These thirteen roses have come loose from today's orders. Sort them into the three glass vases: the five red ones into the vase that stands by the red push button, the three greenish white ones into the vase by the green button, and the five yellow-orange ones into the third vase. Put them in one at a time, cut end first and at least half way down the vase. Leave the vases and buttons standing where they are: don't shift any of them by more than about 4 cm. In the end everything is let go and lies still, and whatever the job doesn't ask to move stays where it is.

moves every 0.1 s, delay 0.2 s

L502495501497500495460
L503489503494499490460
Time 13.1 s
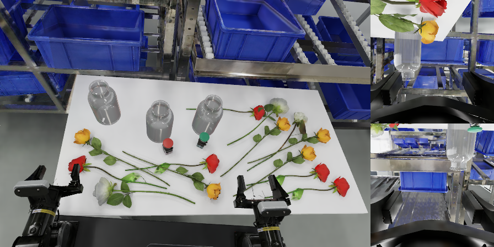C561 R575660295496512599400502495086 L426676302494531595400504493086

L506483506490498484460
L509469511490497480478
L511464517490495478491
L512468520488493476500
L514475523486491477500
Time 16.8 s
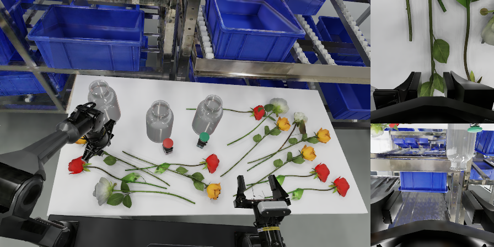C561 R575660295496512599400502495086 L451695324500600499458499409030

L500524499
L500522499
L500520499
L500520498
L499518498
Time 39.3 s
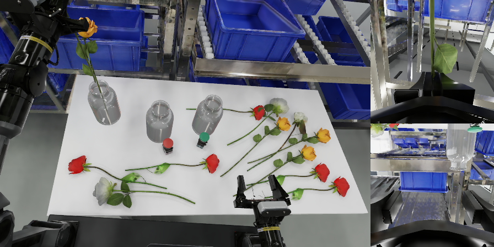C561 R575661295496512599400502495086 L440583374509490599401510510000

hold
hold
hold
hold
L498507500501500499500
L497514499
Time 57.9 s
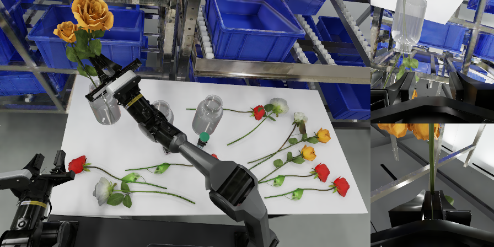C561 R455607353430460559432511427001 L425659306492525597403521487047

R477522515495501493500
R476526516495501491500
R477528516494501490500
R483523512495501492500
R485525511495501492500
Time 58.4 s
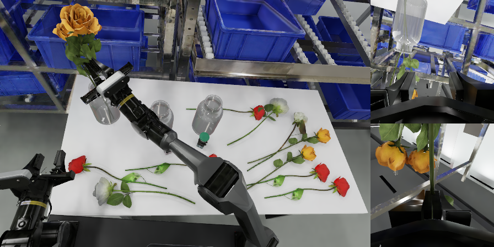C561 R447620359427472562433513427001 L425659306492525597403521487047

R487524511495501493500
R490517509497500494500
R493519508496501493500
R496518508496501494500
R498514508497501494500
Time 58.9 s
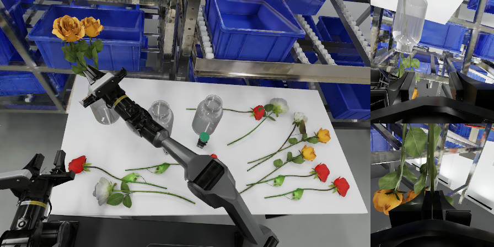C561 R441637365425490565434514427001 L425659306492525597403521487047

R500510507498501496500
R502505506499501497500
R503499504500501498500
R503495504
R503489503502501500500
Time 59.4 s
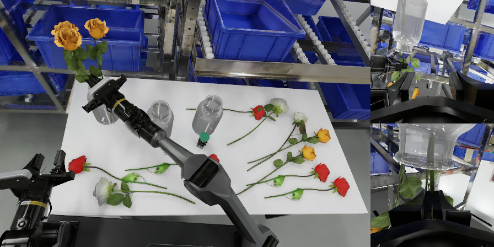C561 R440650368425503566435515426001 L425659306492525597403521487047

R504488502
R504488502502501500500
R504489502
R504491503501501501500
R504493503501501500500
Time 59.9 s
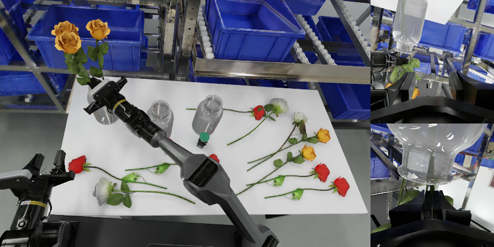C561 R440653368426507567435517426001 L425659306492525597403521487047

R504492503501501501540
R504492503501501501540
R504491502501500501535
R503488501501500502515
R503487501
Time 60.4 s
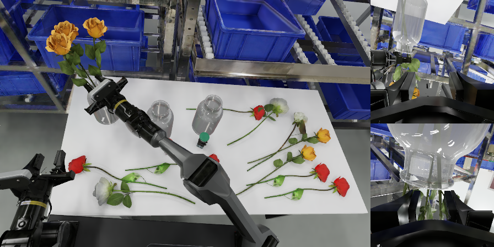C561 R440655369426509567435517426038 L425659306492525597403521487047

R503487501
R503487501
R503488501
R503489501
R502491501
R501495500
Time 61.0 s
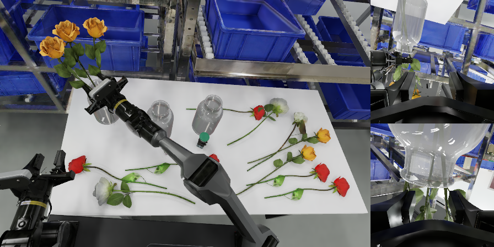C561 R441654369426508567435517426047 L425659306492525597403521487047

R498497498
R498499497
R498499497
R498499497
R498500498
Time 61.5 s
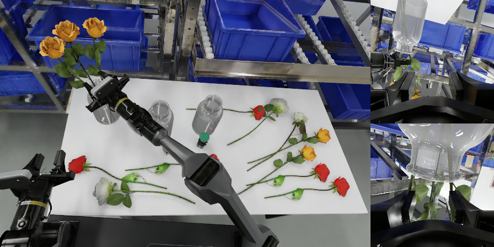C561 R442652370426507567434517426047 L425659306492525597403521487047

R498500498
R498500498
R498500499
R499500499
hold
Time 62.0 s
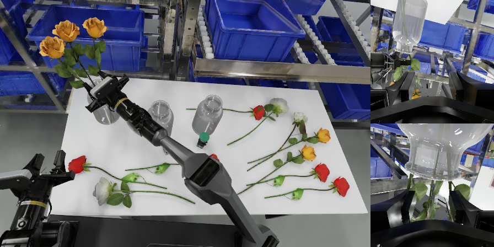C561 R441652369426507567435517426047 L425659306492525597403521487047

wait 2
R505500497
R510500493
R519501485500500499500
R524500478
R536499477499501499500
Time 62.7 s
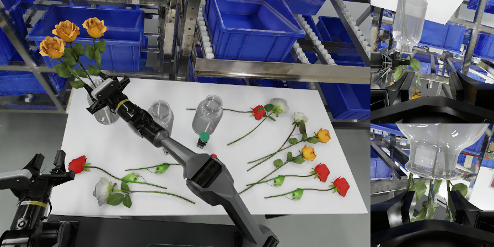C561 R443652367426508567435517426047 L425659306492525597403521487047

R545499477498502499500
R561498496496507500483
R574499516494511501483
R581502535491515501492
R582507543489517501500
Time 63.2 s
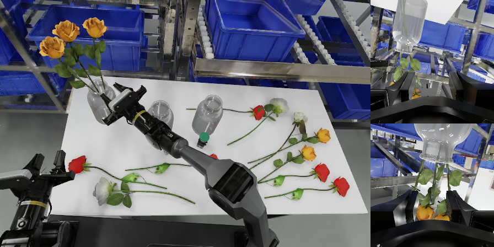C561 R460649358428510569433516428035 L425659306492525597403521487047

R579513543487517500500
R578519542486517499500
R579523539484518499500
R581525537484518499500
R583527533483519500500
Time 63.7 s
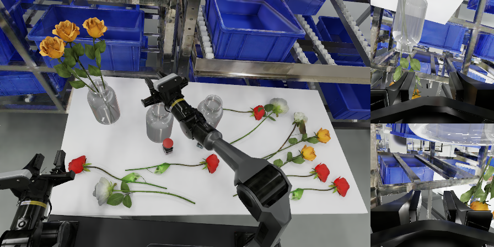C561 R494645373446516583417505445031 L425659306492525597403521487047

R584529530483519501500
R585531525483519502500
R586532521482520502500
R586534515481520502500
R587536510481520502500
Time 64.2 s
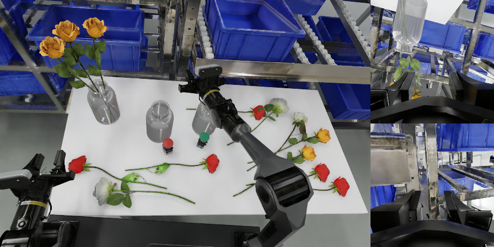C561 R529647384468529590405493469031 L425659306492525597403521487047

R587540503480520503500
R586544497479521504500
R584551489477521505500
R582555484476521505500
R578559476475520504500
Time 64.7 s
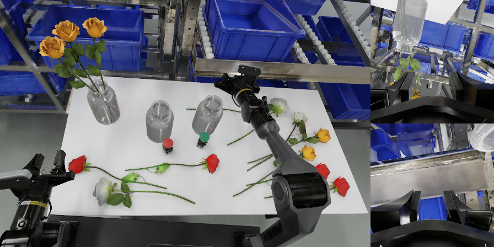C561 R564654385492546589401484500031 L425659306492525597403521487047

R576561470473520504500
R572563461472520505500
R570563455472521506500
R565564447471521507500
R561563441470521508500
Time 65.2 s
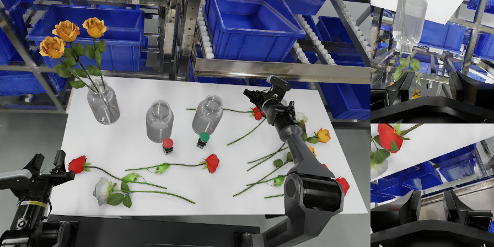C561 R596667374511567573408480533031 L425659306492525597403521487047

R556562434469521510500
R552561428468522511500
R543559423468522512500
R536556420468522513500
R526552423470519513500
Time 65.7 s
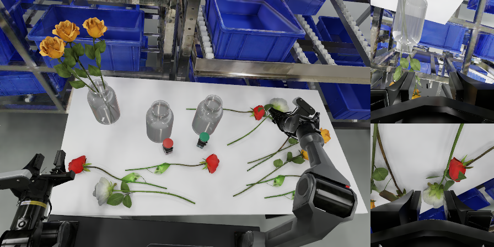C561 R620681353521586546425484564031 L425659306492525597403521487047

R519547427472517513500
R510542435474513512500
R505538441476511511500
R498533454480507509500
R494530465483504508500
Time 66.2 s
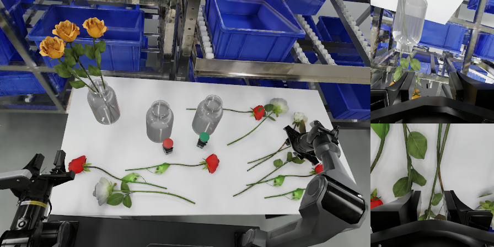C561 R631689331518596522445491583031 L425659306492525597403521487047

R491528472485501507500
R491527474485500507500
R491527474485500507500
R490527474485501507500
R491524477487501506500
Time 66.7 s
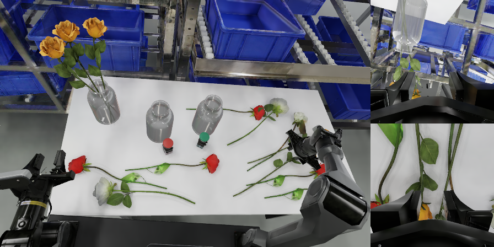C561 R632691327517597518449494586031 L425659306492525597403521487047

R493517483491500505500
R496509490495500503500
R498504495497500501500
R498502498
hold
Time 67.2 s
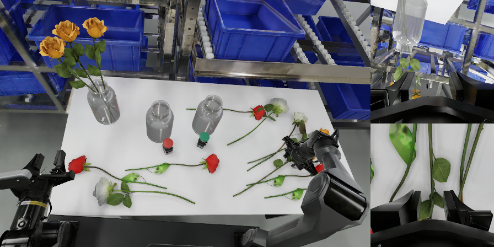C561 R630696321512599507450500586031 L425659306492525597403521487047

hold
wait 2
R501508501
R503516502
R504520503
R504519505
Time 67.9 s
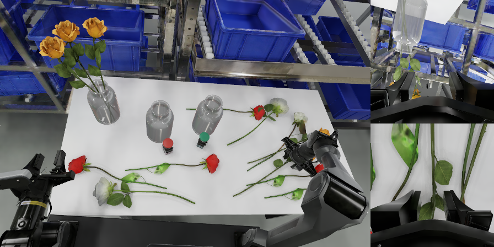C561 R630698321511599505449501586031 L425659306492525597403521487047

R504515505
R504512504
R503509504
R503508503
R503507503
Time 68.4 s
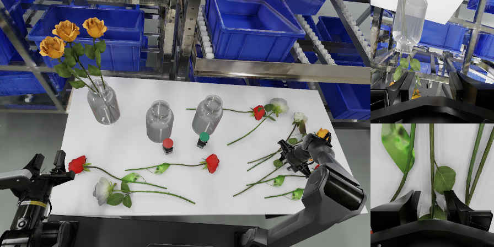C561 R630705321511599504449502586031 L425659306492525597403521487047

R504507503
R504507503
R503505502
R503502502502501499469
R503500502502501499469
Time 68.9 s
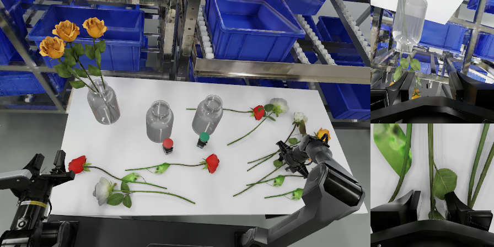C561 R631709322511599505449502586031 L425659306492525597403521487047

R503499502502501500485
R503499502
R503499502
R502499502
R501499502
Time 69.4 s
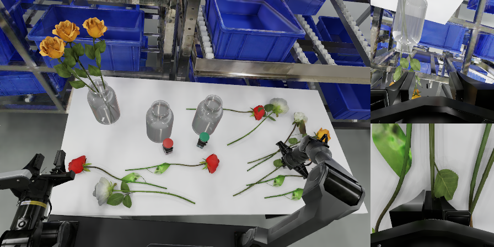C561 R631709322511599505449502586000 L425659306492525597403521487047

R501499502
hold
hold
hold
R499485499
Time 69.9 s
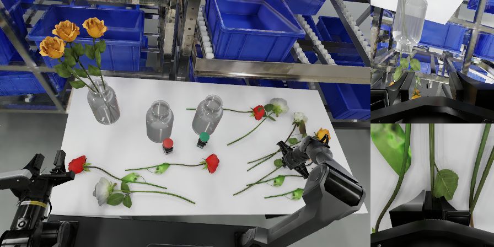C561 R632709322511599506450501586000 L425659306492525597403521487047

R499470498
R499450511505497497500
R499436526511494494500
R497430542517490490500
R494429552520487488500
R490429555522486487500
R489427556524486486500
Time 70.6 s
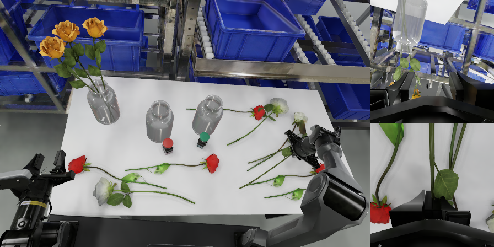C561 R632690330518597519444494583000 L425659306492525597403521487047

R486423556526486485500
R483419555528485485500
R479416552529485485500
R477412549530486485500
R473408545530487486500
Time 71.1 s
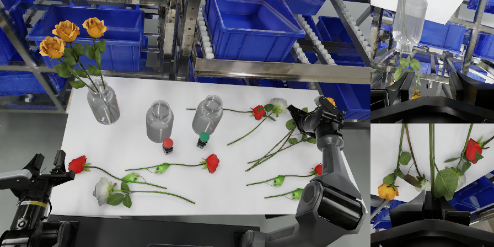C561 R628666350527583548428484567000 L425659306492525597403521487047

R470405542531487486500
R466402537532487486500
R463399532533486486500
R460397526533487487500
R458395520534487487500
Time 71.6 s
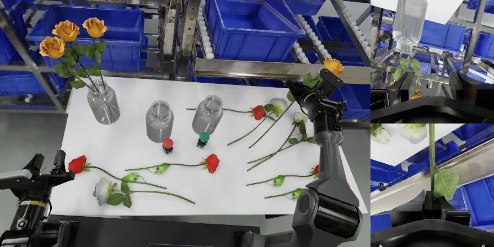C561 R617639367527560575415479548000 L425659306492525597403521487047

R453394514535487489500
R451394509535487489500
R446395504535486490500
R443396499535486490500
R438400494535485492500
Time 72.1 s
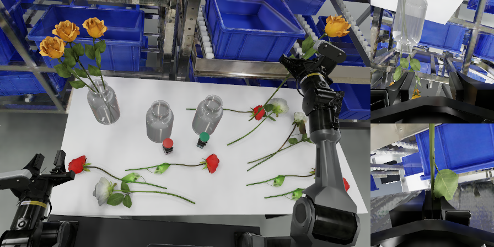C561 R601610376519530594405481525000 L425659306492525597403521487047

R433403489535484493500
R427412486534483495500
R423419483532483498500
R419434482529482500500
R416447483525481502500
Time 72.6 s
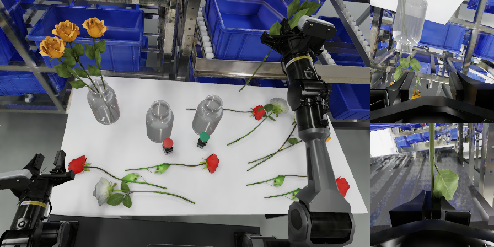C561 R575585378499498600401488498000 L425659306492525597403521487047

R415463484521481503500
R415472484519481504500
R416477480517481505500
R417479476517482505500
R420480470516482506500
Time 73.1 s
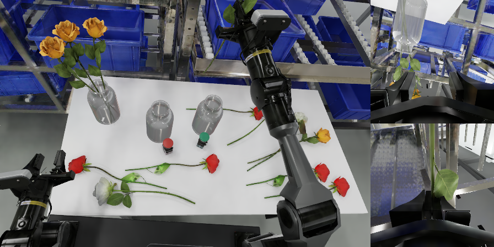C561 R539578377472481594405491470000 L425659306492525597403521487047

R422481466516483507500
R425482460516483508500
R428482457516483508500
R434483454515484509500
R439484452514485509500
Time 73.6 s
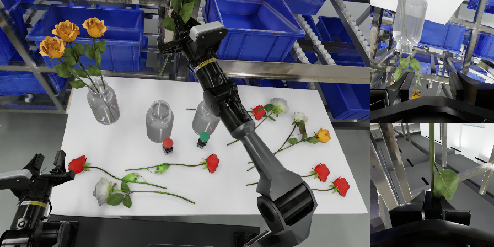C561 R502584370450473582416494447000 L425659306492525597403521487047

R449483452513487509500
R457482454512488510500
R469480460511490510500
R477478464510492510500
R491474473509495509500
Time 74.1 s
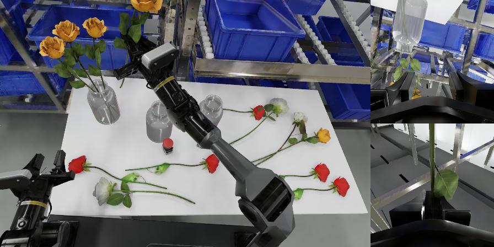C561 R474591357435467569428497431000 L425659306492525597403521487047

R500470480508497509500
R507468486507499509500
R509468487507499509500
R509468487507499509500
R508468487507499509500
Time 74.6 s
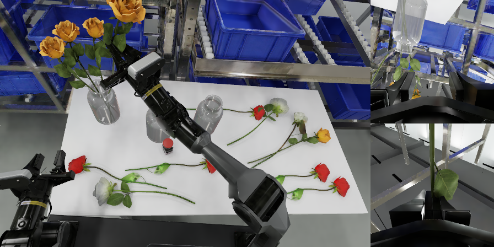C561 R468593352432466565431497427000 L425659306492525597403521487047

R508471488506499508500
R507475490505499506500
R506482493504499504500
R503489496502500502500
R501497499
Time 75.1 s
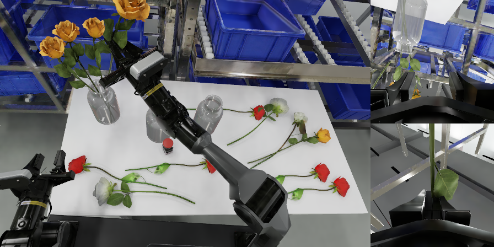C561 R469587350434458563432497427000 L425659306492525597403521487047

R499502501
R499503501
R499503501
R499503501
R499503501
R499503501
R499503501
R499502501
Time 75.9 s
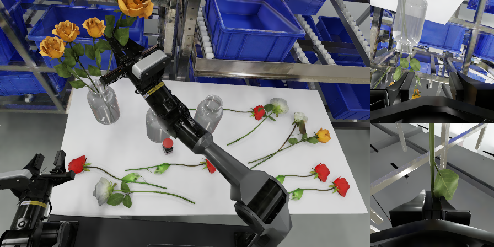C561 R470584349435456562432497426000 L425659306492525597403521487047

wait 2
R495508506500500501500
R490515511
R486522516500500502500
R485526518500499503500
R488527514500499503500
R493526510501499503500
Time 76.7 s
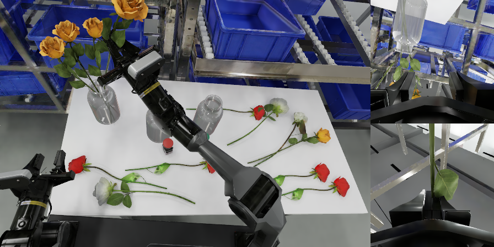C561 R467589353435457562432497427000 L425659306492525597403521487047

R492521509500499501500
R488520511498499500500
R481523516495499497500
R476524518493499496500
R474527519492498495500
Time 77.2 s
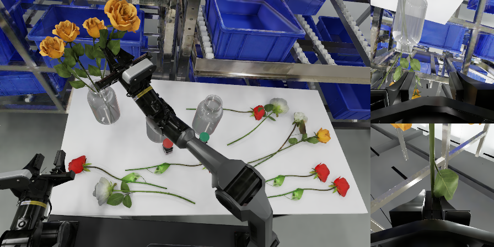C561 R462601358434458563433495426000 L425659306492525597403521487047

R475529518491498494500
R480525516492499495500
R481525514493499495500
R482525512493499496500
R485520510494499497500
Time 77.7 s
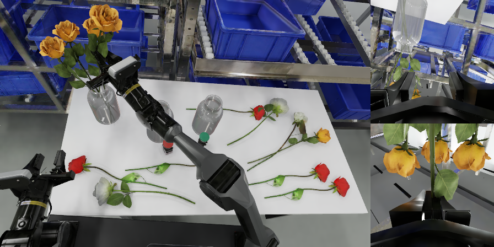C561 R452615366430472566433493426000 L425659306492525597403521487047

R486522508493499496500
R487521507493499497500
R488519505493499497500
R491515503494499498500
R494510501495499499500
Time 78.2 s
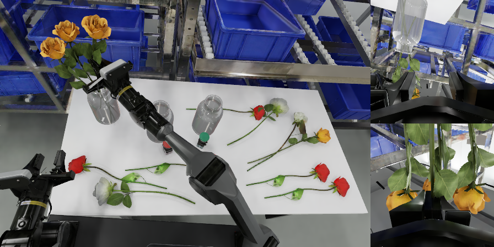C561 R445630371428486568433491427000 L425659306492525597403521487047

R496503499497499501500
R497497499498499502500
R498492498
R499490498500499502500
R500490498
